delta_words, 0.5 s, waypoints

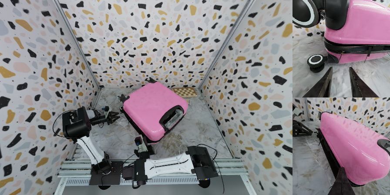R -2 629 191, -1 29 96, 94 -32 11, 0. L -228 716 405, 90 17 40, 43 -18 -89, 40. Camera 802, 1 77 64, 100 -1 0

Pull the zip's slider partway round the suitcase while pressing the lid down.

R right 3 down 8 away 12 tipnear 7 tipright 1 open 1 L right 15 down 1 away 14 tipaway 2 tipleft 3 open 1
